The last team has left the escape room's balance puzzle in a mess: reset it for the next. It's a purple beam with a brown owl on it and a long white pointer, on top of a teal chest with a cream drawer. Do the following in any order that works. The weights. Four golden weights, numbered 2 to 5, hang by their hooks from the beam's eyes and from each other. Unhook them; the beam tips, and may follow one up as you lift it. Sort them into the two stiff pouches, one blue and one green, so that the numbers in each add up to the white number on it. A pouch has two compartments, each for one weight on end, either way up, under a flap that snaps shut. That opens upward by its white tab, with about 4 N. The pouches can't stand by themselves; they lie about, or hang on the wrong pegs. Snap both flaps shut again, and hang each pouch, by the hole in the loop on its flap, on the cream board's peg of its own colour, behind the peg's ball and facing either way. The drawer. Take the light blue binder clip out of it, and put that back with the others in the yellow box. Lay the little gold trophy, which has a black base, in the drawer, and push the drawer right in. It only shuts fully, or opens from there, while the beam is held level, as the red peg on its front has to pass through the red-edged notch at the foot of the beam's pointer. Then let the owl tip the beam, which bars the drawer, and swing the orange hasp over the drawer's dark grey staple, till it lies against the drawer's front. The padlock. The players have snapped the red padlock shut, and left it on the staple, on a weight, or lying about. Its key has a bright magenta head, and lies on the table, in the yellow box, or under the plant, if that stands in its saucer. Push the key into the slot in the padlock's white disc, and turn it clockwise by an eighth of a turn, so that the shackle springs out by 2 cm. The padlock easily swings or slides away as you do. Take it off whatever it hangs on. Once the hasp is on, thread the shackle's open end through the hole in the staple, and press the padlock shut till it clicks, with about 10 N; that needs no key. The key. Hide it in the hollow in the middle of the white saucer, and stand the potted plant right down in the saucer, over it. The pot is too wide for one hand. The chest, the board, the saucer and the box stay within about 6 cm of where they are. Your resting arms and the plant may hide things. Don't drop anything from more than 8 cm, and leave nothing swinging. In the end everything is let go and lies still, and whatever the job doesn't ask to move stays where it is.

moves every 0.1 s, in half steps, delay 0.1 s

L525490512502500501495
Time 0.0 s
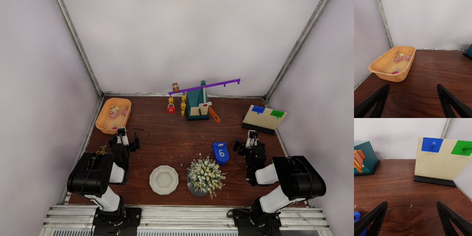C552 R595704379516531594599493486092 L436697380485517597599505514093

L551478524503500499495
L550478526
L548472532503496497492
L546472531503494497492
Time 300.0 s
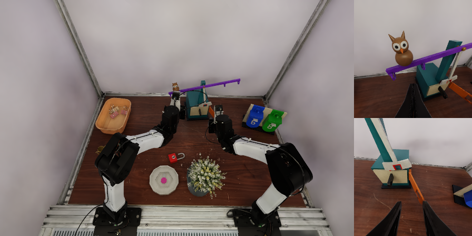C552 R552691402499546589600493505037 L503666411516509598599501484000

R436498531513494510500
R447482531515496510494
R455472532519496512494
R460470531517498511500
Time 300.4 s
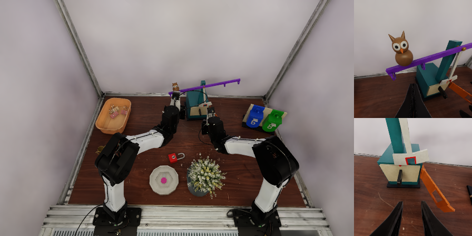C552 R543698405495545589599494508030 L503666411516509598599501484000

R464476525515498510500
R468476522513498510500
R470474520513498510500
R471476519512498507500
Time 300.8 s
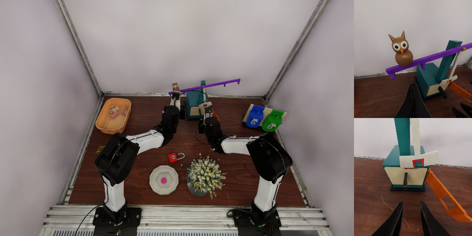C552 R540699407493543590599496509030 L503666411516509598599501484000

R471476519512498507500
R471478519512498507500
R476476516510498506500
R481472514510498506500
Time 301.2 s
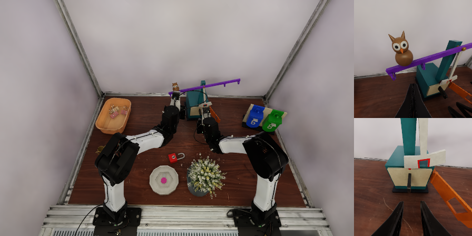C552 R538701409492541591599497510030 L503666411516509598599501484000

R485470511510498506500
R485470511509498506500
R486472509509498506500
R486474509507498505500
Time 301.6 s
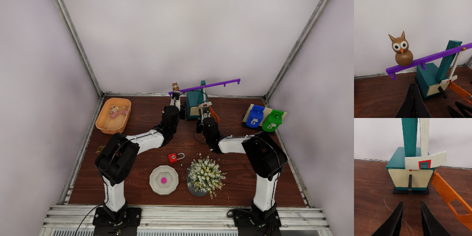C552 R538700409492540591599497510030 L503666411516509598599501484000

R486478507507498505500
R490484504
R495494502
hold
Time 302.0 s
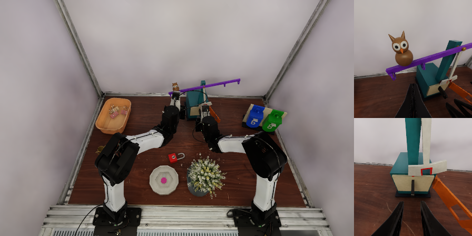C552 R536697410490537592599499511030 L503666411516509598599501484000

hold
hold
R497508518498502499500 L497500523
R496514537499502502500 L496500548
R497522551 L492504568
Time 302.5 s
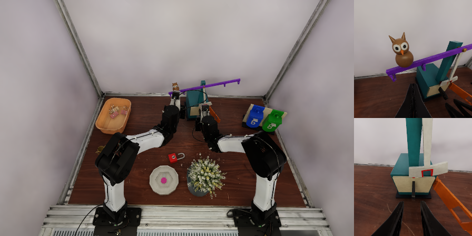C552 R535697412490536593599500511030 L503665413516508598599500484000

R502526548497504501500 L493512566
R507520537 L499516545
R509510521 L507512520497504503500
R510506508 L507504505
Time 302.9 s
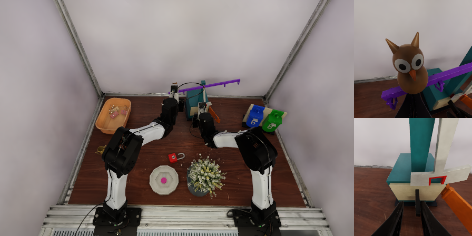C552 R533700419491536593600500510030 L501666423514508599599500486000

R510506502 L504486500
R510506502 L501474496
R510506502496500499495 L501466496
R510504502496500499495 L500458494
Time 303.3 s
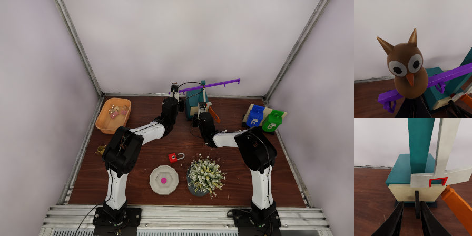C552 R533700419491536593600501510029 L502666424514510598599501485000

R508506501496500499492 L499452493
R504504500498500499492 L497452492
R501502498498500499492 L496446490506502496500
R501502498498500499492 L496438490508502497500
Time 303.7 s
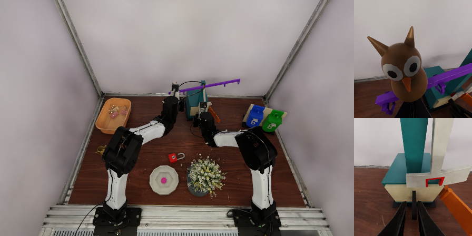C552 R534700420491537593600501509019 L502667424515513598599502485000

R500502500498500499492 L496432490509500495500
R500498500500500500494 L496430490509500495500
R496498499500500500495 L496436490509500495500
R496498499502500501495 L496442490509500495500
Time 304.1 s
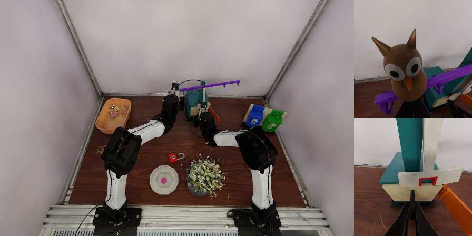C552 R535701420492537592600500508008 L502664424515513598599502485000

R498496499502500501495 L495448491509500495500
R500496500502500501495 L495450491509502495500
R500496500502500501495 L495450491509502495500
R498496499502500501506 L495450491509500495500
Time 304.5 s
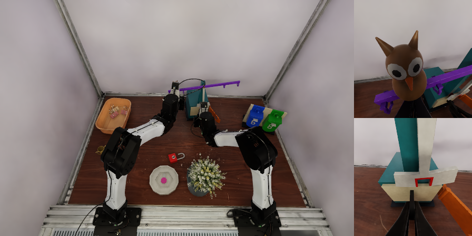C552 R535701420492537592600500508007 L502663424515513598599502485000

R500496500 L497456492509500495500
L497468497508500497500
L500486500
hold
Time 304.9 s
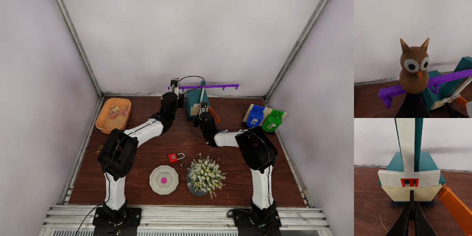C552 R535701420492537592600500508007 L501658423515510598599500485000

hold
hold
hold
L500504500
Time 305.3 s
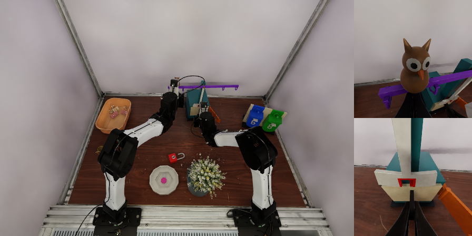C552 R535701420492537592600500508007 L501657423515509598599500485000

L500506500
L500508500
L500508500
L500508500
L500508500
L500508500
L500508500
L500508500
L500508500
L500508500
L500508500
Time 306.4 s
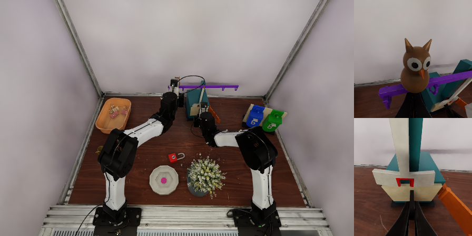C552 R535701420492537592600500509007 L501656423515508599599500485000

R498498495498500499500 L500508500
R500496489 L500508500
R500496483496500500500 L500508500
R501496477 L500508500
R500496472494500500500 L500508500
R502496468492500499500 L500508500
R501496470490500498500 L500506500
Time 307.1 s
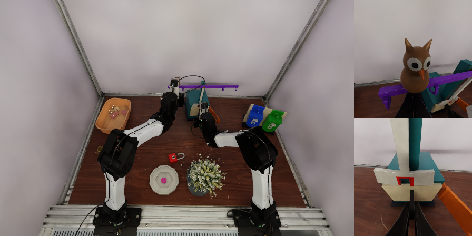C552 R535701419491537593600501509007 L501656423515508598599500485000

R501494466490500498500 L500506500
R500494463487500499500
R500494463487502499500
R500494468490502498500
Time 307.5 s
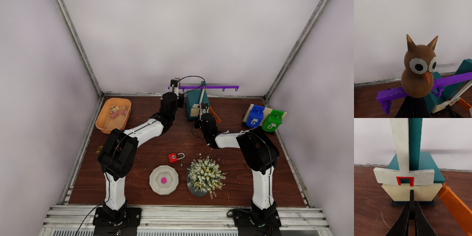C552 R536701418491538592600501510007 L501657423515509598599500485000

R498494471492502499500
R498494473492502499500
R498494473492502499500
R498494473492502499500
R498494473492502499500
R498494473492502499500
R498494473492502499500
R498494473492502499500 L500502500
R498494473492502499500 L500506500
R498494473492502499500 L500510500
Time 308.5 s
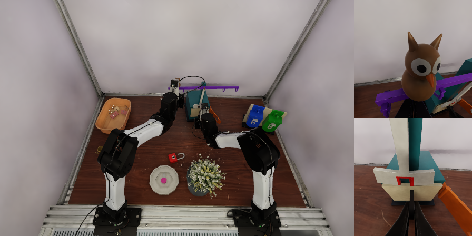C552 R536701417491538592600501510007 L501657423515509598599500485000

R498494473492502499500 L500514500
R498492473492502499500 L500514500
R498494473492502499500 L500514500
R498494473492502499500 L500514500
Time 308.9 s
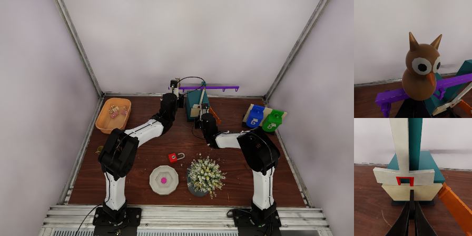C552 R536701417491538592600501510007 L501657423515507599599500485000

R498494473492502499500 L500514500
R498494473492502499500 L500514500
R498494473492502499500 L500514500
R498492473492502499500 L500512500
R498494473492502499500 L500508500
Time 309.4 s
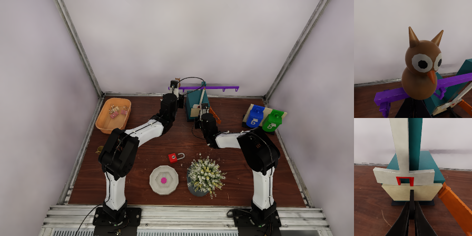C552 R536701417491538592600501510007 L501658423515507599599500485000

R498494473492502499500 L500506500
R498494473492502499500 L500504500
R498494473492502499500 L500504500
R498492473492502499500 L500504500
R498494473492502499500
